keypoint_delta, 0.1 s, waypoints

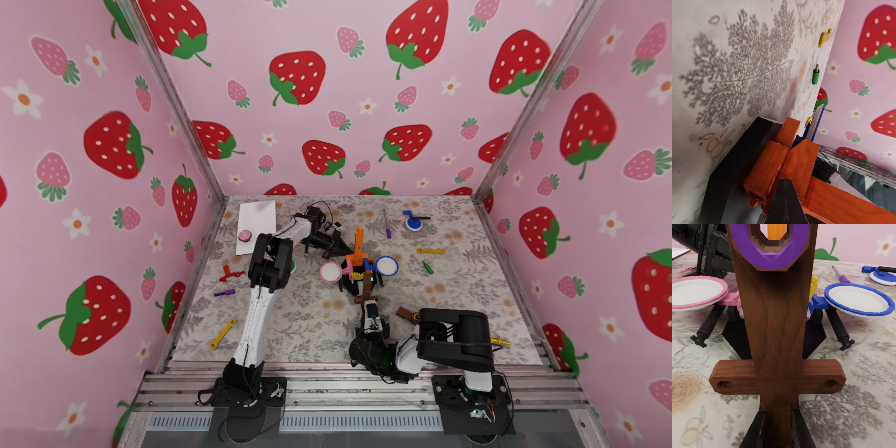R 97 859 338, -10 27 96, 99 -4 11, 17. L 44 838 547, 91 36 -23, 39 -92 10, 0. Camera 886, -1 78 63, 100 1 0

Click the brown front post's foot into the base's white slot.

R495498515515494504481497500 L500498500500498499500498499
